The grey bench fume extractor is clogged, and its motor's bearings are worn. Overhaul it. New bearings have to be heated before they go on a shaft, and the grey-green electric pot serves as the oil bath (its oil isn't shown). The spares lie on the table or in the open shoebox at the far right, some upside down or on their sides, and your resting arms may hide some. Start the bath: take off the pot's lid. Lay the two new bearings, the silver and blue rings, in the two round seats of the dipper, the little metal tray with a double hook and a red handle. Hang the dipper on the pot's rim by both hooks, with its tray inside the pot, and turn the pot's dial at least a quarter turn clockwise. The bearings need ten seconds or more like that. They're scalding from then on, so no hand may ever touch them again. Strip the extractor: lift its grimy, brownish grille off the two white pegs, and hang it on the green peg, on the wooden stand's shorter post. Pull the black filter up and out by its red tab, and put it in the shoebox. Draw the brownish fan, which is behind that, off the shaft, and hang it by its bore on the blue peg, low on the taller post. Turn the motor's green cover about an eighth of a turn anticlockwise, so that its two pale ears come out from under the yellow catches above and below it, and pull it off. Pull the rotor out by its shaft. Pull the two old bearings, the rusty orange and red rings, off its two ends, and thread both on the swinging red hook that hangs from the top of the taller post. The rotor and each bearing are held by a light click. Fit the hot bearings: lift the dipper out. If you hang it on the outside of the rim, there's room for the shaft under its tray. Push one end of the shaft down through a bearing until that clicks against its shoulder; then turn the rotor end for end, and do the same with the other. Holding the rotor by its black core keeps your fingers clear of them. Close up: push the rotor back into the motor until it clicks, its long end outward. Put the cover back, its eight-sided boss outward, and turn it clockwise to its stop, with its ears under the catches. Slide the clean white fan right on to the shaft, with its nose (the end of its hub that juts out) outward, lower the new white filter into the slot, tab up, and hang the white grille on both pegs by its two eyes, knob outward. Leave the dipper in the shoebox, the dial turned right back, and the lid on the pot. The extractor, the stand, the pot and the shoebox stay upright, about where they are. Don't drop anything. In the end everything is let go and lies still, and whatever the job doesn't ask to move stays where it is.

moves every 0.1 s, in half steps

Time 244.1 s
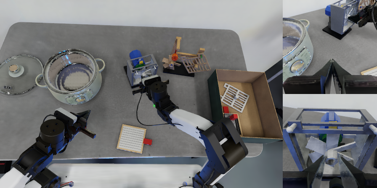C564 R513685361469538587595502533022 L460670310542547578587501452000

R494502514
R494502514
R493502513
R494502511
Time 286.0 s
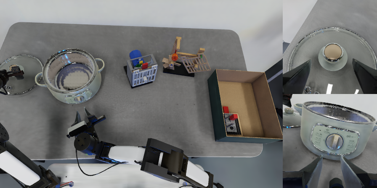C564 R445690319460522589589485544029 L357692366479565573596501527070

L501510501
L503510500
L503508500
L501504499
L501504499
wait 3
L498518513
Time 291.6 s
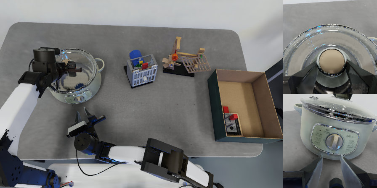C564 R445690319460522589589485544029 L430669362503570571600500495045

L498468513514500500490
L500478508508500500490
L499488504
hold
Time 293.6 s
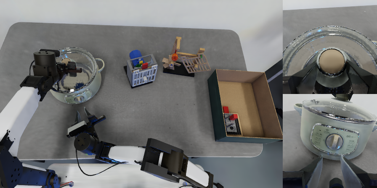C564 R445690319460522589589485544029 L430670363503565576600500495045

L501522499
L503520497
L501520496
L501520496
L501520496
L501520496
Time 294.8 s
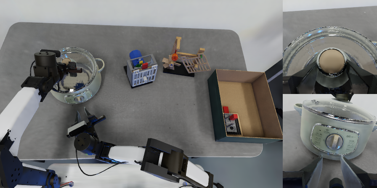C564 R445690319460522589589485544029 L430670364503564577600501495045

L500502500500500500523
L500502500500500500523
L499502499500500500520
L500512492493500501500
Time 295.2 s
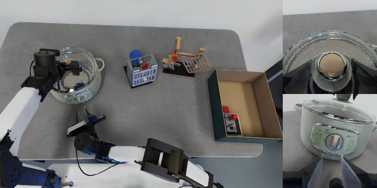C564 R445690319460522589589485544029 L430669365503562578600501495066

L500512492493500501500
L500510494
L500504497
hold
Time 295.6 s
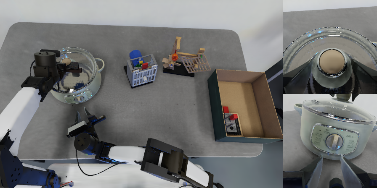C564 R445690319460522589589485544029 L430670364503564577600501495067

hold
hold
hold
L500486489
L500470475
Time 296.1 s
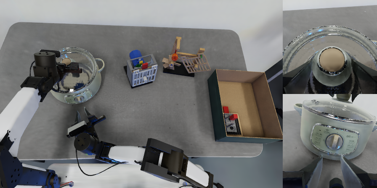C564 R445690319460522589589485544029 L430670362503565576600501495067

L499452462
L499444456
L499460465
L499474476
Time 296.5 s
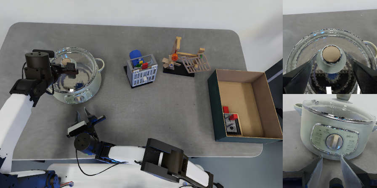C564 R445690319460522589589485544029 L430661356503564577600501495067

L499492487
L500496494
hold
hold
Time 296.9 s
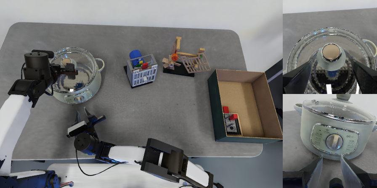C564 R445690319460522589589485544029 L430660355503565576600501495067

hold
hold
hold
hold
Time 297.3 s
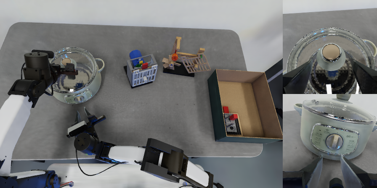C564 R445690319460522589589485544029 L430660355503564576600501495067

hold
hold
hold
hold
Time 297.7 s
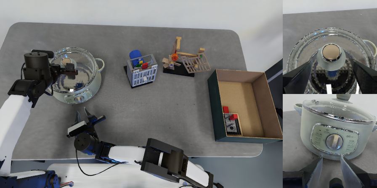C564 R445690319460522589589485544029 L430660355503564577600501495067

hold
hold
hold
hold
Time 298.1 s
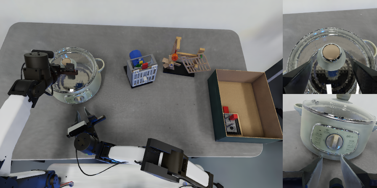C564 R445690319460522589589485544029 L430660355503564577600501495067

done
